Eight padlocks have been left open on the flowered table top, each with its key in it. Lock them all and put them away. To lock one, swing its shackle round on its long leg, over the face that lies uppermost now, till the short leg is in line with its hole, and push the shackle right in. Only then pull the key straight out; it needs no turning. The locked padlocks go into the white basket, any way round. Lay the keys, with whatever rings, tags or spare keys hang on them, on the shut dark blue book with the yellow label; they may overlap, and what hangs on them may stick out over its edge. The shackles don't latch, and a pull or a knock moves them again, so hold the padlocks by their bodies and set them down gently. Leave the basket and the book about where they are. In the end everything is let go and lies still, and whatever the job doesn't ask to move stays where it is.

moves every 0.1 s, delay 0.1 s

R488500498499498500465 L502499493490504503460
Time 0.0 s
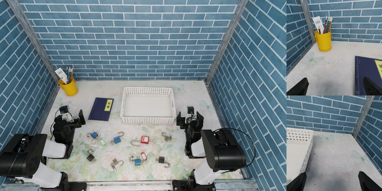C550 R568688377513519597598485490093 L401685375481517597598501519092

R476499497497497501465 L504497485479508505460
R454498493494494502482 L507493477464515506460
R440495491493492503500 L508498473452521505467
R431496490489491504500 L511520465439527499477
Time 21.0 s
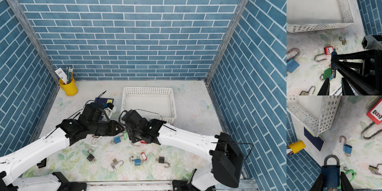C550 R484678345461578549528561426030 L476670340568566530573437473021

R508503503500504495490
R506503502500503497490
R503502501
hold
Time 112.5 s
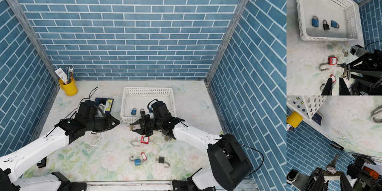C550 R487678347415551514520556420029 L471672350566563542571430495013

L513499512466469476500
L507503507468472480500
L504500505479480486500
L503498504488488491500
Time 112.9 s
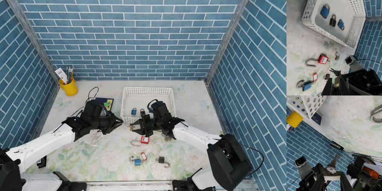C550 R487678347415551514520556420029 L474675352566564540552423537013

L503497504495494495500
L503497503498497497500
L502498503
L502498502
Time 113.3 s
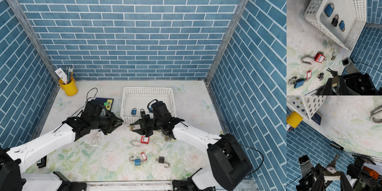C550 R487678347415551514520556419029 L475674352566563541544423546013

L501499502
L501499502
L501499502
L500498501
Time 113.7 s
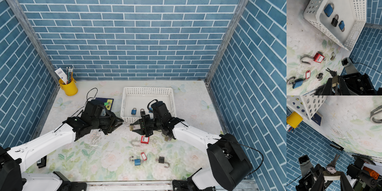C550 R487678347415551514520556419029 L475675353566563541544424547013

L500497501
L500497501
L500497501
L500497501
L500497501
L500497501
L500498501
hold
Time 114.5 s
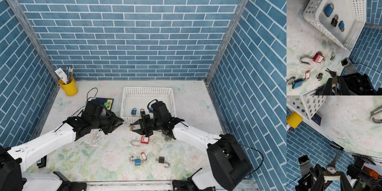C550 R487678347415551514520556419029 L475674353566563541544423547013

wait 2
L505501495500503500500
L511502490500505499500
L514503486500506500512
L515503483500507500512
L514504483499507500507
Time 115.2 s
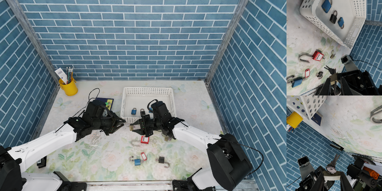C550 R487679346416552514520555419029 L478674350568562538546423544024

L514504483499507500500
R500498501 L514505481499507501500
R500498501 L513506480498507501500
L505504481498506502500
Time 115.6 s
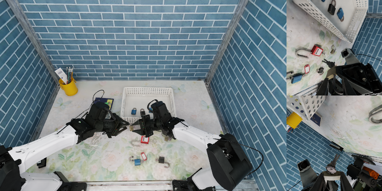C550 R487679346416552514520555419029 L482674346570562534548423542024

L496501483499505502500
R500498501 L491500486499503503481
L491499487499502502481
L489502491508507508491
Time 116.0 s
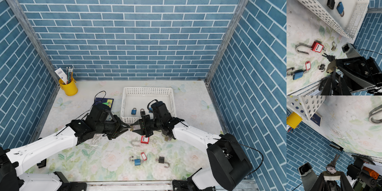C550 R487678347415551514520556420029 L482673343570564532551424540004

L489501495519512513500
L489502495531525518500
R502501500 L489503495539536522500
R502502500 L493505500541539522500
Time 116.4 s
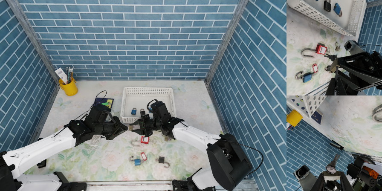C550 R486678346415550514521557420029 L481673342568565534565425512004

R502502500 L497506504542538521500
R502502500 L502507507530526514500
R502502500 L506508509519515508500
L509509510510507503500
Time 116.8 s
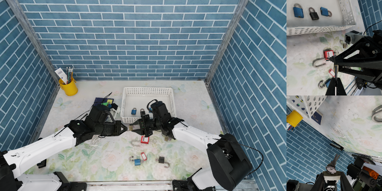C550 R487678347416552515520557420029 L481675343567566533574439471004

R500500498 L510510510507504502500
R499499496 L507511507505504502500
R498498495 L503511505503503503500
R497497495499498502490 L495506497502503504527
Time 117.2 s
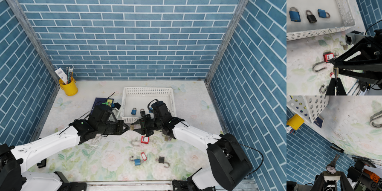C550 R488679348417553517520557420029 L483676345568565533573439469004

R496496495499498502490 L488501491502504504527
R496496496500498502490 L487491491502503502516
R498497499 L488481492502502500500
R499497502509496497490 L488482493500501499500
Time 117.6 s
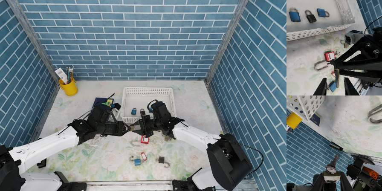C550 R487679346416552513521555419029 L482674344568565533573442464030

R499497503518491494490 L488486494
R499497503532482487490 L489495493496500499489
R499496505544475482490 L490501493494499499489
R500498506552468478490 L491498495494499499493
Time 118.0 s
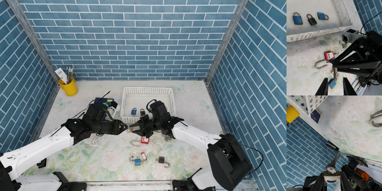C550 R486678345417554512532565431029 L479671343568565534573441465023

R502502506556464475490 L490494497494499499500
R504506506556461472490 L491490499494499498500
R505510505556459470490 L493486502495499497500
R506512506555456469490 L497491503495499498500
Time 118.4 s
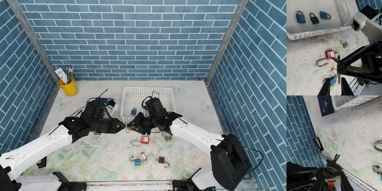C550 R484674345424563514563578494029 L477669345568566533573440469019

R507513506553453468490 L500496503495500498500
R507512506551451468490 L504504502494500499500
R507511506550449468490 L506511502493499499500
R508512505542455472490 L505510500494499499500
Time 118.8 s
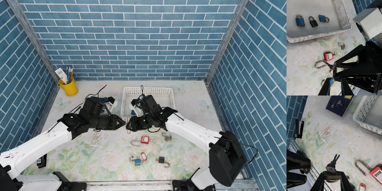C550 R484674345433572514568553551029 L477667346569565532573438469019

R509511505534462475490 L504506499496499499500
R509511506522475482490 L503501499498500498500
R508510506514486487490 L502501499
R506509506508493491490 L502501500
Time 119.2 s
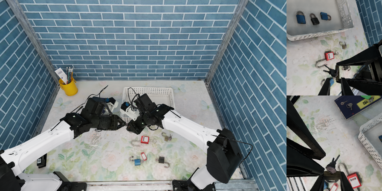C550 R485675345441579515549520585029 L478669347568566531573438472019

R505508505505497493490 L502501499
R503507505503498495490 L502502498
R502506506503499496490 L501503498
R502505505502500497490 L501503498
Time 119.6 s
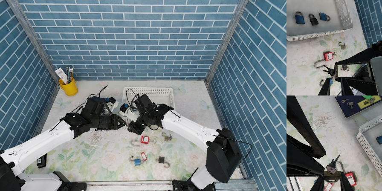C550 R486676346444581516547516587029 L478668347569565531572437472019

R502502504 L500504499
R501500502 L499504499
L499504499
L499503499
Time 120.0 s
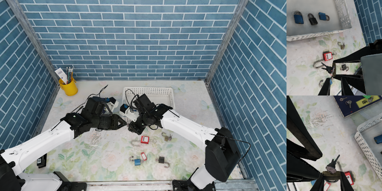C550 R486677347445582517547513587029 L479668347569565530572436472019

L499503499
hold
hold
hold
